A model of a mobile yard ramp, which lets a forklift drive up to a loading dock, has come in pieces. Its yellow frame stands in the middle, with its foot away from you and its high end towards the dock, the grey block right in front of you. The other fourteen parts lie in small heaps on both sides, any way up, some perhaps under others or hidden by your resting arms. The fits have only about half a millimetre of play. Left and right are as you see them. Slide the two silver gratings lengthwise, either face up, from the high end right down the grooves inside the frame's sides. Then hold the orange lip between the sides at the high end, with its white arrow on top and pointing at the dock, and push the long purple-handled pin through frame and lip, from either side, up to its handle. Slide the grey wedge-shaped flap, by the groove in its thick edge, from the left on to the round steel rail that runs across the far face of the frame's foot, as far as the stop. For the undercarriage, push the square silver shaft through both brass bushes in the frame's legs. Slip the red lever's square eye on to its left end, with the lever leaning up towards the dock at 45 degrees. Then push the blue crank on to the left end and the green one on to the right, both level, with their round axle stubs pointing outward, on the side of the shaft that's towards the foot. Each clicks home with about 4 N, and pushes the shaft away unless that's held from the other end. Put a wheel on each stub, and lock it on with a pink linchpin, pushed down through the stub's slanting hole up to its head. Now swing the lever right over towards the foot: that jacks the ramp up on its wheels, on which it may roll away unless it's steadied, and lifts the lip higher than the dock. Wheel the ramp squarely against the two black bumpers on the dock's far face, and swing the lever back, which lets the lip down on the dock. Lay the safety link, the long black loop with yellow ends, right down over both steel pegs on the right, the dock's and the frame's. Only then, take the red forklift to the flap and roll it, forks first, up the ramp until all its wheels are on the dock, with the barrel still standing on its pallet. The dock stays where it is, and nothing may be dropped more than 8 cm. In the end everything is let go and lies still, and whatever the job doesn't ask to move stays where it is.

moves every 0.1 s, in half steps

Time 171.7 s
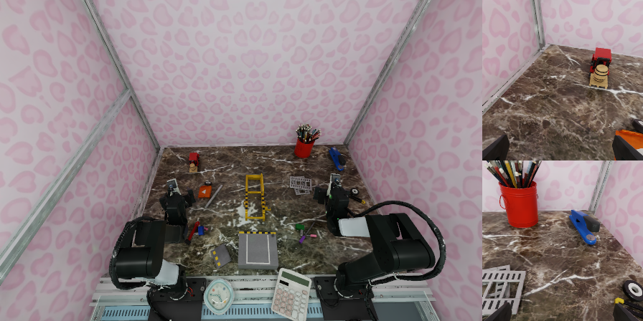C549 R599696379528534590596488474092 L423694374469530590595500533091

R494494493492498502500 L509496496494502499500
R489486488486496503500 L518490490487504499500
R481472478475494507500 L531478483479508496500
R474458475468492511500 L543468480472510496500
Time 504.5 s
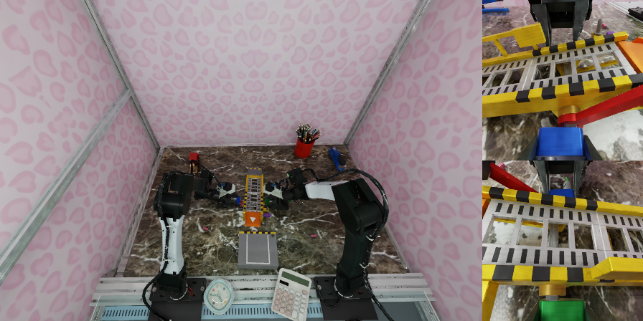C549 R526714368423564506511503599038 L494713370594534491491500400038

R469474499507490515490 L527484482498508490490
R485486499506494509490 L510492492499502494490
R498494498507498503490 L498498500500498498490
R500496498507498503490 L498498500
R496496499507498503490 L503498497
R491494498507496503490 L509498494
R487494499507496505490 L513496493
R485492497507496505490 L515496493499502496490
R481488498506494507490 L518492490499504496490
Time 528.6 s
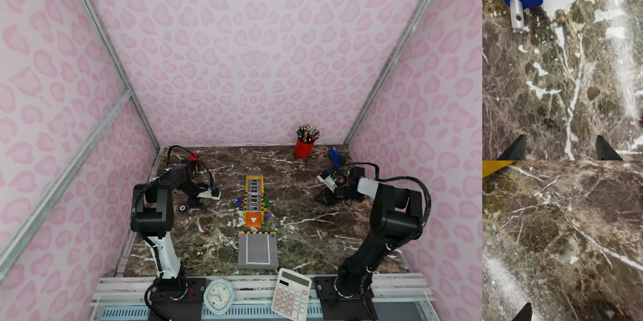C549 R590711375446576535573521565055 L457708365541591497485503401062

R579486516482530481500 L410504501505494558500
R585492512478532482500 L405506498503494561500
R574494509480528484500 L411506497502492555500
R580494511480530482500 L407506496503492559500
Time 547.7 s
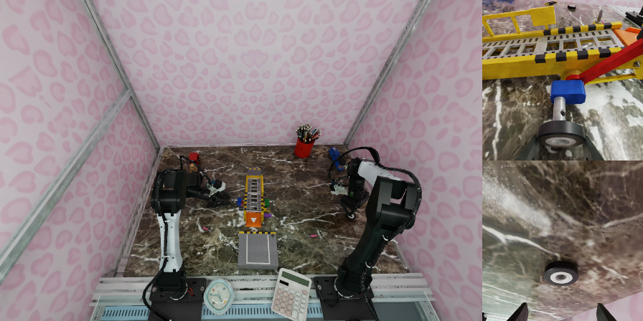C549 R622709353520594472582500558062 L482714372593534490493490401039

hold
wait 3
R500512498500498500500
R499524496500496500500
R501534494
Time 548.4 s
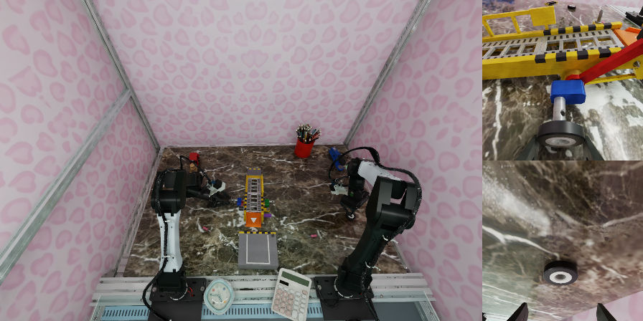C549 R622709353520594472582499558062 L482714372593534490493490401039

R502540491
R502540491
R503536495
R505532495
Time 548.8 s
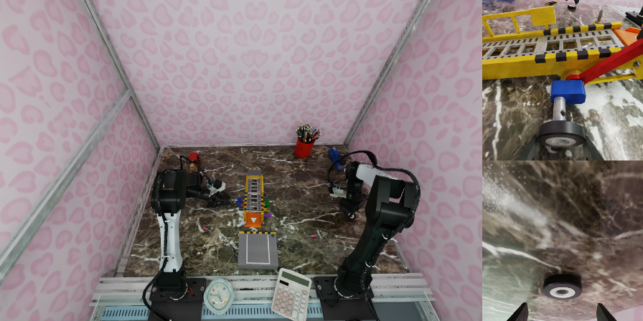C549 R622714352520594472581500558062 L482714372593534490493490401039

R505530493
R505528493
R503524493
R503520493
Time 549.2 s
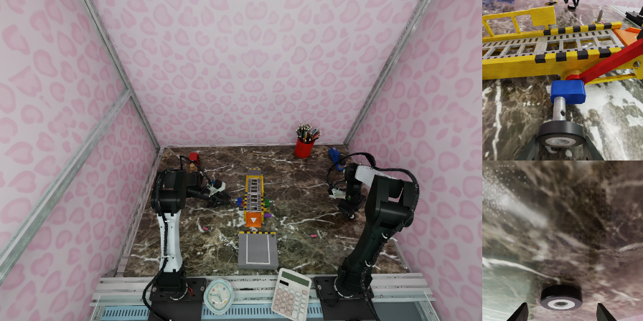C549 R622716352521594473581499559062 L482714372593534490493490401039

R502518491
R502516491
R502514489
R502512489
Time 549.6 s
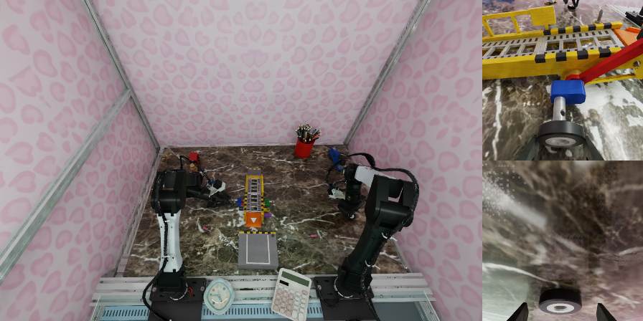C549 R622717353521594473581499559062 L482714372593534490493490401039

R502512489
R502512489
R502510491
R503506495500500500466
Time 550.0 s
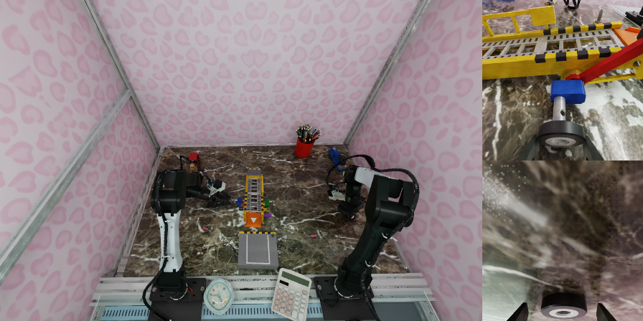C549 R622718351520594472581500559054 L482714372593534490493490401039

R502502500500500500466
R500500500500500500480
R500500500500500500489
R500500500500500500489
R500500500500500500489
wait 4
R500494500
R500488500
R500478500
R500468500
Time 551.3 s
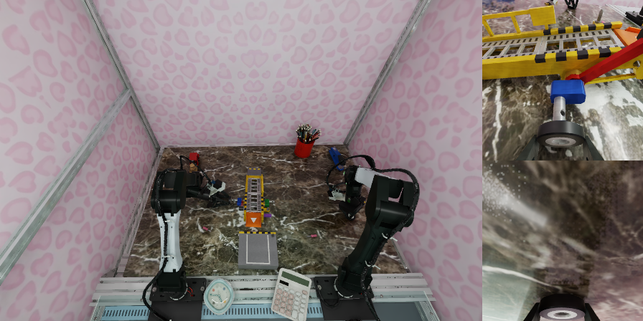C549 R622718351520594472581500559039 L482714372593534490493490401039

R500458500
R501450506
R502454508
R502460508
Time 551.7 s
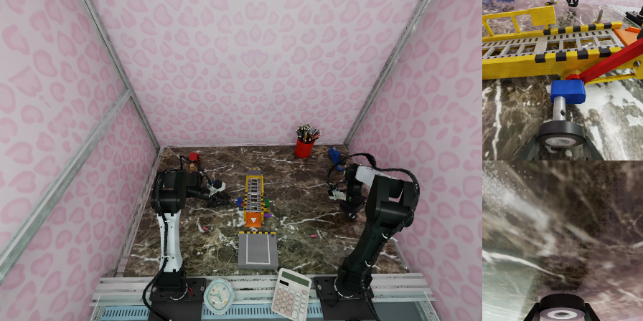C549 R622716351520593470581502559039 L482714372593534490493490401039

R501466506
R501468506
R502468508506500499490
R502472508506500499490
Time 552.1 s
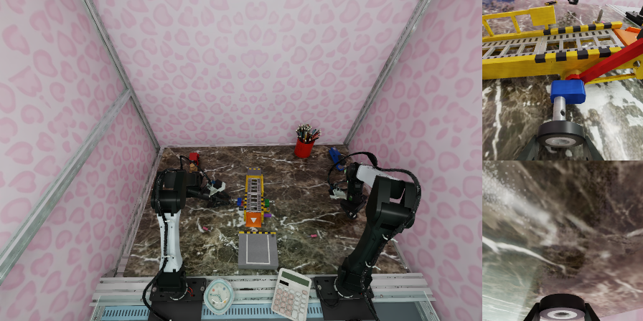C549 R622713351520594471581501559039 L482714372593534490493490401039

R501484506
R500496500
hold
hold
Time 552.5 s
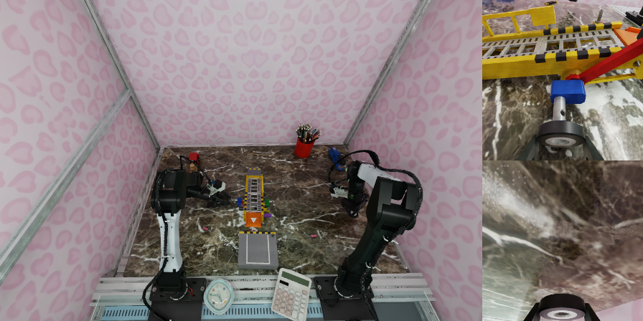C549 R622711351521594472580500559039 L482714372593534490493490401039

R500504500
R500504500
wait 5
R486502503503498505490
R475500507507494513490
R452496513511490524490
R434492514517486533490
R416488518522484542490
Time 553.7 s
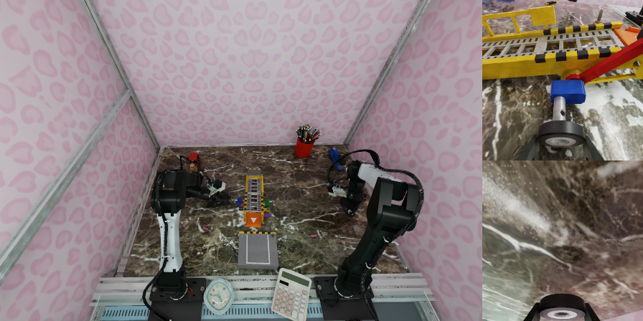C549 R618711352513596477578505562039 L482714372593534490493490401039

R404488519525480548490
R398492522526480552490
R394496523526478554490
R393496525528478555490
